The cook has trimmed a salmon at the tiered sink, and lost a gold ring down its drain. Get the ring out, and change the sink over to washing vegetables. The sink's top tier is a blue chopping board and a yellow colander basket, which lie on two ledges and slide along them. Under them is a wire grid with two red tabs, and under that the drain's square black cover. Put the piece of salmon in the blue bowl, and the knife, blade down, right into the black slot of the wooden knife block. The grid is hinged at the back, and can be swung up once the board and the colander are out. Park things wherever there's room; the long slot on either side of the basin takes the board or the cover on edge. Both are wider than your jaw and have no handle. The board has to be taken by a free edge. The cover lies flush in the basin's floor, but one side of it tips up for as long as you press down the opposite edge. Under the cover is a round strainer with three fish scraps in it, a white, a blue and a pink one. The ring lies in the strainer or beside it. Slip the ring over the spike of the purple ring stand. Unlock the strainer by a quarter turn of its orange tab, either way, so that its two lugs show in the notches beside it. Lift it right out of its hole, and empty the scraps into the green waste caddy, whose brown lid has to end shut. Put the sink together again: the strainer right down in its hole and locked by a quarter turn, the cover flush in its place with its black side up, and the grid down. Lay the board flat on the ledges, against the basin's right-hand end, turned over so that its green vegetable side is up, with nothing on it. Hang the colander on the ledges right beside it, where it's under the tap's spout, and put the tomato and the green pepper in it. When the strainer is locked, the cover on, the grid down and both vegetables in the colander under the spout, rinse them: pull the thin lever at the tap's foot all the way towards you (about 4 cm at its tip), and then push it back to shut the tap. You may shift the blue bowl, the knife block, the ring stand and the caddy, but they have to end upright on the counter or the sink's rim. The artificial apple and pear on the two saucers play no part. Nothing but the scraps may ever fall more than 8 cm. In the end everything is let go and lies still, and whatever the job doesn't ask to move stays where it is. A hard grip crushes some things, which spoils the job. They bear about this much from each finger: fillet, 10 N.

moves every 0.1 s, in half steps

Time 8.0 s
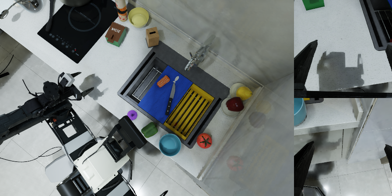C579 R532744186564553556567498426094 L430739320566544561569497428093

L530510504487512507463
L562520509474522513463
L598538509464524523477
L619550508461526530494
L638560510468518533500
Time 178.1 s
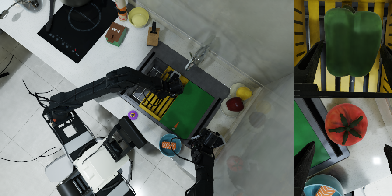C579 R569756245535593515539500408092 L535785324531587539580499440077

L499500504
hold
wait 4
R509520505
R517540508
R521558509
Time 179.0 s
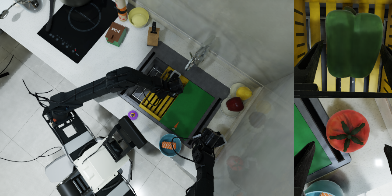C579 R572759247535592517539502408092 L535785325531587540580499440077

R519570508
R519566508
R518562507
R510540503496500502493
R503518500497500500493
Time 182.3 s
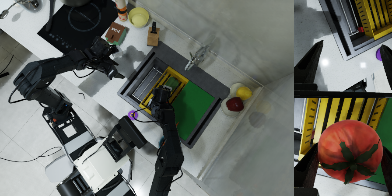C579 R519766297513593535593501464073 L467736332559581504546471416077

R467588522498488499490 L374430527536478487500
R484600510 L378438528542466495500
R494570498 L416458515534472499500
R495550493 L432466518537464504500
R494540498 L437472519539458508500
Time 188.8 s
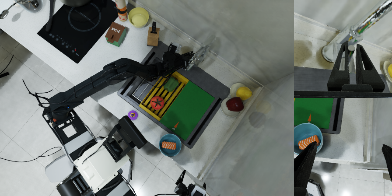C579 R550725213542561567585500447087 L560748358579521557557444440009

hold
L494502488507496495500
L486504476514490488500
L485512468516486487500
L485518465513488487500
L488520467512490489500
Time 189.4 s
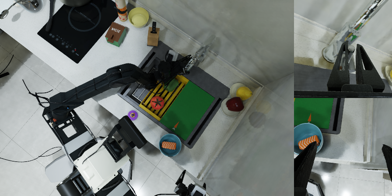C579 R550725213542561567585500447087 L557749353575506566558447438009

L492520468510490490500
L494520472509490492500
L496518473507492491500
L498516480502496494500
L498512486
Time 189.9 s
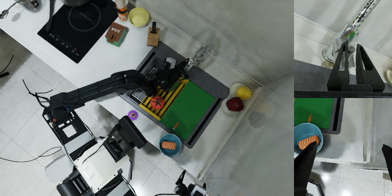C579 R550725213542561567585500447087 L556751350571495571558447438010

L500510490
L500508490
L500508490
L500508490
L500508490
L500508490
L502508491
L502508491
L502506491
L502508491
L501508493
L502506491
L502506491
L502508491
L501508493
L502506491
L502506491
L505500504491508508500
L508492516484514513500
L512484527482516516500
L515482535483518518500
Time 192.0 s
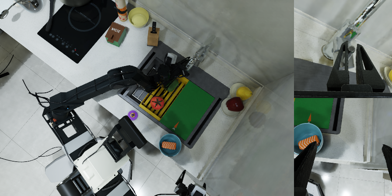C579 R550725213542561567585500447087 L557750353575508566558444441010

L518482532485518516500
L515486530486516514500
L511490524490512510500
L509490517495508506500
L506492512
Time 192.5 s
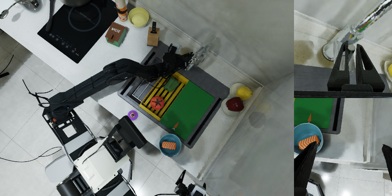C579 R550725213542561567585500447087 L560749358579522558558444441009

L502494507
L501494506
L501494506
L502496504
L501496506
L501496506
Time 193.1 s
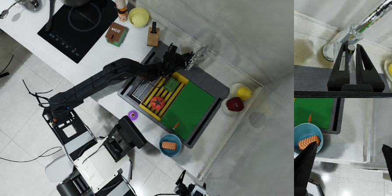C579 R550725213542561567585500447087 L560749358579522557558444441009

L500496503
hold
hold
L499498502500500500524
L499498502500500500524
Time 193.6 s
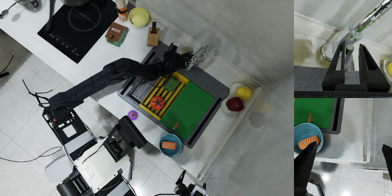C579 R550725213542561567585500447087 L560748358580522556557444440017

L498498503500500500515
hold
hold
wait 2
L472492480
L444484461
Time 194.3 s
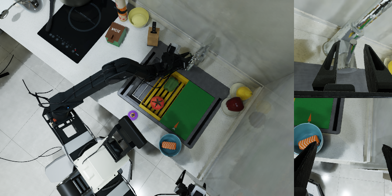C579 R550725213542561567585500447087 L557749356580523556558444440031

L416468448
L401448441
L387436443
L382430446
L397438456
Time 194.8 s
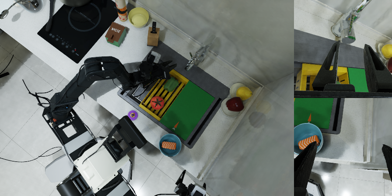C579 R550725213542561567585500447087 L532742342580523555558444441031

L413446464
L452466480
L483482492
L498492499
hold
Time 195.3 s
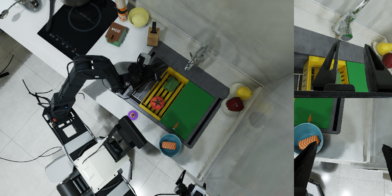C579 R550725213542561567585500447087 L524736339580522556557443441031

hold
hold
hold
hold
hold
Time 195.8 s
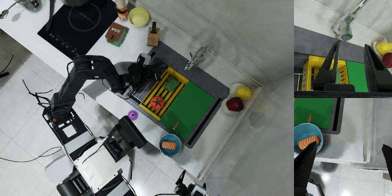C579 R550725213542561567585500447087 L524736339580522556557443440031

hold
hold
hold
hold
hold
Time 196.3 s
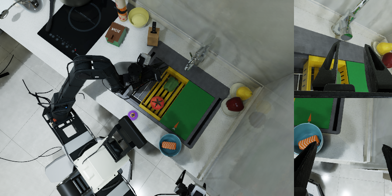C579 R550725213542561567585500447087 L524736338580522556557443440031

done
